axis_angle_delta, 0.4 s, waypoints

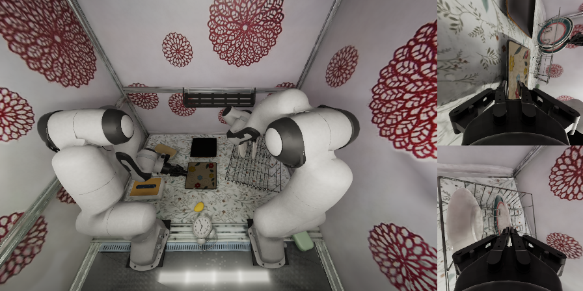R 507 -300 189, 7 -61 -79, -33 -76 56, 5. L 340 173 44, 0 -84 -54, 0 -54 84, 28. Camera -127 -51 896, 64 -1 -77, -1 -100 0

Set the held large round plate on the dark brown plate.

right position: 0.0 -0.1 9.4; rotation: 0.38 0.01 0.93 0.3; gripper: 0.0
left position: 2.1 0.1 7.4; rotation: -1.00 0.00 -0.04 9.7; gripper: 2.8
